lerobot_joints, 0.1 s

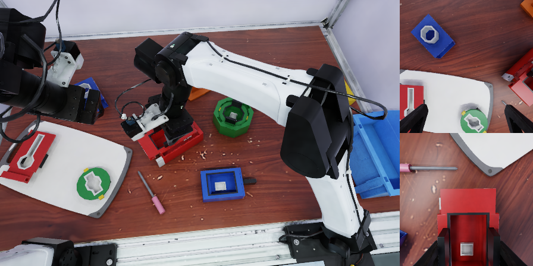R joints 46 129 116 -70 -18 -73, 282 74 89, -16 30 -94, 87 50 1, 62. L joints -10 78 73 -62 1 5, 309 249 186, 37 -7 -92, -26 -97 -3, 94. Camera 10 11 617, 44 -5 -90, -9 -100 0
{"right_j1.pos": 45.8, "right_j2.pos": 128.8, "right_j3.pos": 115.7, "right_j4.pos": -70.3, "right_j5.pos": -18.1, "right_j6.pos": -72.7, "right_grip.pos": 65, "left_j1.pos": -9.8, "left_j2.pos": 78.5, "left_j3.pos": 73.5, "left_j4.pos": -62.2, "left_j5.pos": 1.1, "left_j6.pos": 5.0, "left_grip.pos": 99}

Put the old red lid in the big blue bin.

{"right_j1.pos": 45.5, "right_j2.pos": 128.3, "right_j3.pos": 115.6, "right_j4.pos": -70.8, "right_j5.pos": -18.4, "right_j6.pos": -73.0, "right_grip.pos": 57, "left_j1.pos": -9.8, "left_j2.pos": 78.5, "left_j3.pos": 73.5, "left_j4.pos": -62.2, "left_j5.pos": 1.1, "left_j6.pos": 5.0, "left_grip.pos": 100}
